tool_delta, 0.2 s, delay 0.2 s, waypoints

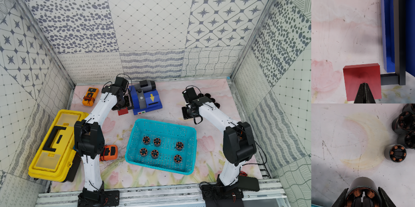R 188 894 522, 2 93 36, 99 -7 14, 43. L -210 877 567, -7 95 31, 98 1 20, 2. Camera 995, -1 83 56, 100 1 0

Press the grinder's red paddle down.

R482553500508504500489 L495499502500497501499
